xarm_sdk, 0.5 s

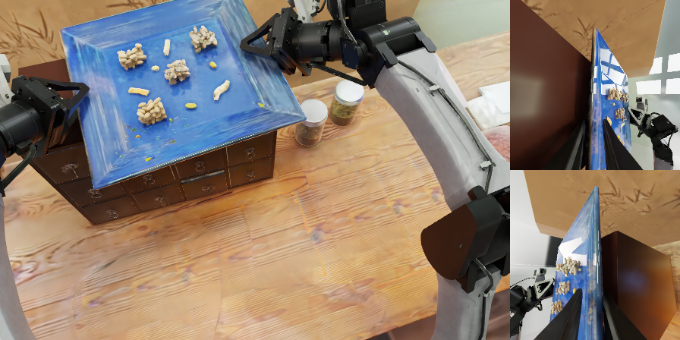R 562 -110 320, 60 67 -43, 1 -55 -84, 26. L 552 172 328, 61 -66 -45, 4 -53 84, 26. Camera 111 52 804, 43 -16 -89, -34 -94 0
right.set_servo_cartesian([561.6, -109.6, 319.9, -117.2, -19.9, -32.1])
right.set_gripper_position(245)
left.set_servo_cartesian([552.2, 171.5, 327.7, 117.8, -17.3, 33.9])
left.set_gripper_position(242)

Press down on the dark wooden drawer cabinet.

right.set_servo_cartesian([514.6, -161.4, 335.9, -117.4, -20.0, -31.1])
right.set_gripper_position(248)
left.set_servo_cartesian([499.5, 223.9, 342.5, 117.8, -17.4, 33.4])
left.set_gripper_position(254)
